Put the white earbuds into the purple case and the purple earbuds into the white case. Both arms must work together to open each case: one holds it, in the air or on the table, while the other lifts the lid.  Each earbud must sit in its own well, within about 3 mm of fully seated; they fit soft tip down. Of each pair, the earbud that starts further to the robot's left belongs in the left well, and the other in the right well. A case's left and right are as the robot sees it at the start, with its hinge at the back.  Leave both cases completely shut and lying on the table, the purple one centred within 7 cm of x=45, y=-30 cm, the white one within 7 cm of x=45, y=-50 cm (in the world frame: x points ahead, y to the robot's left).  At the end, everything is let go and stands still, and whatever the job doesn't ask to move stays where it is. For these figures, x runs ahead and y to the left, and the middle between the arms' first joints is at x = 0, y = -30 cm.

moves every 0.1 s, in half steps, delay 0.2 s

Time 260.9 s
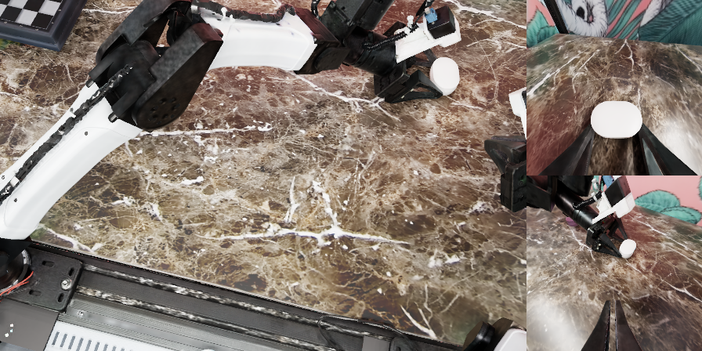C565 R575655335466556575591501541005 L569673373589545493494497400057

L501498504
L501498504
L501498504
L501498504
L501498504
L501498504
L501498504
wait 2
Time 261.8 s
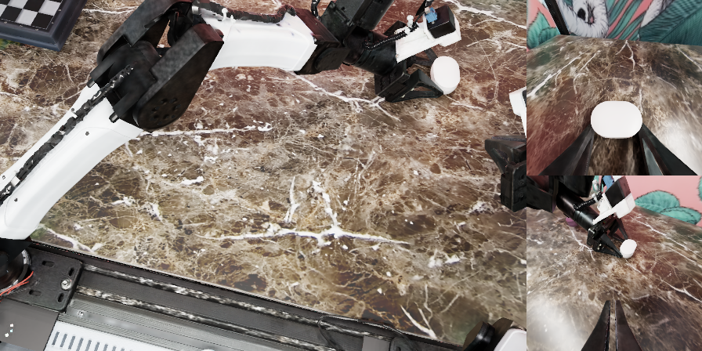C565 R575655335466556575591501541005 L569673373589545494494498400057

hold
hold
R500500500500500500540 L498498501502502499536
R500500500500500500540 L500498500502502499536
R500500500500500500540 L500498500502502499521
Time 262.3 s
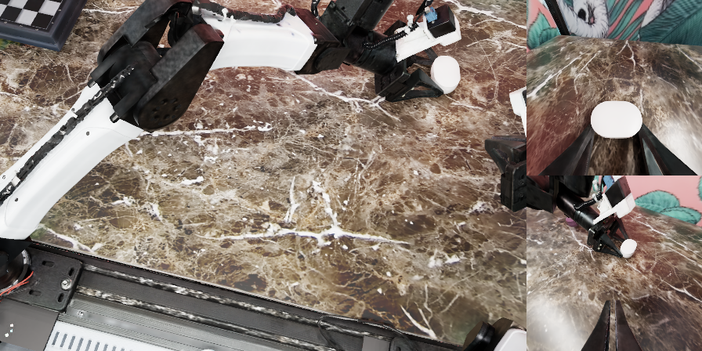C565 R575655335466556575591501541024 L569673374589545494494498400071

R500500500500500500540
R500500500500500500538
R500500500500500500518
hold
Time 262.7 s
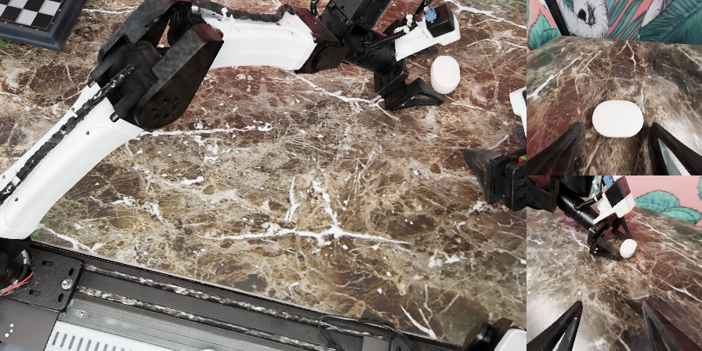C565 R575655335466556575591501541088 L569673374589544494494499400092

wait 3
L491486498
L483474498
L471454499
L458434498
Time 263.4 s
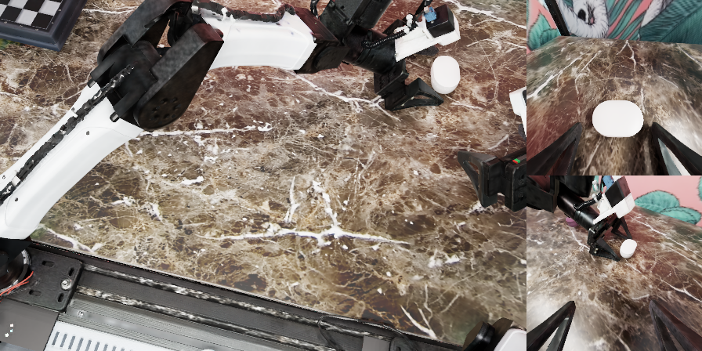C565 R575655335466556575591501541092 L569673374589544493493499400092

L455416501
L461404500
L473396499502502491500
L486404493505504488500
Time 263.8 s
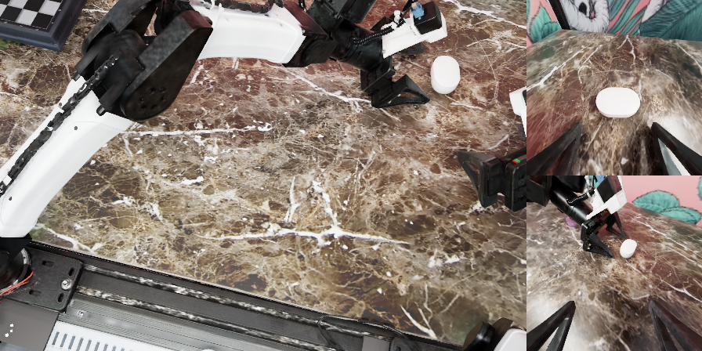C565 R575655335466556575591501541092 L561672375587549494495496400092

L494408491505504488500
L493414489505504488500
L492418492506504490500
L492414492505504488500
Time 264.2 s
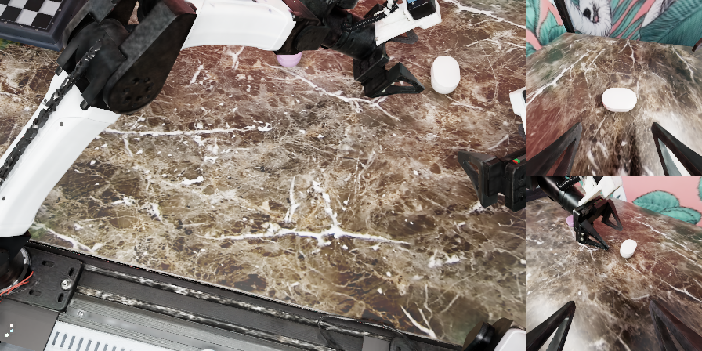C565 R575655335466556575591501541092 L559667375587548494495495400092

L495412495507504488500
L494412493507504488500
L494412493507504488500
L494418493505504488500
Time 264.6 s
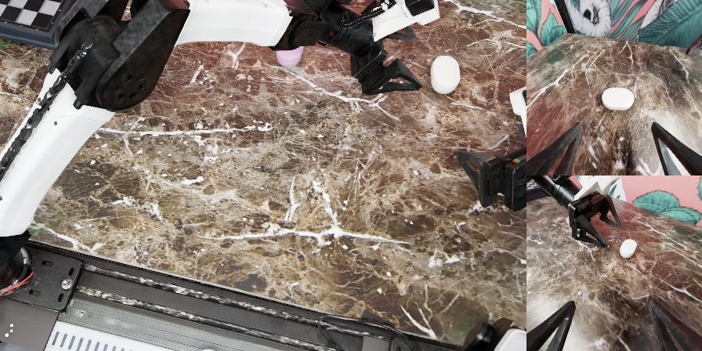C565 R575655335466556575591501541092 L558664375587549494496495400092

L496422493505504488500
L496428493506504490500
L498432492506504490500
L500430492507504488500
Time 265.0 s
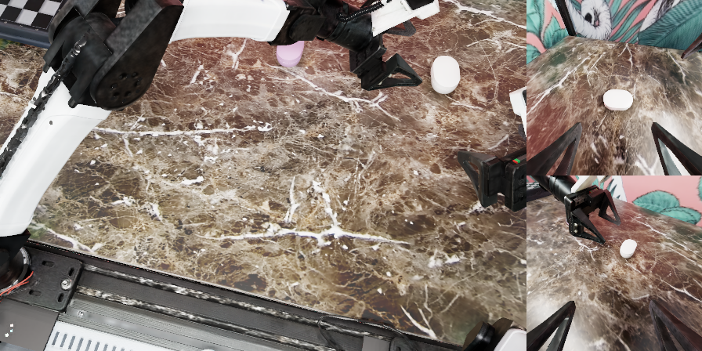C565 R575655335466556575591501541092 L557663376587549494496495400092

L500428494507504488500
L502428493507504488500
L502428493509504487500
L502428493509504487500
L502426493509504487500
L502426493507504488500
L502428493507504488500
L502426493507504488500
L503426495509504485500
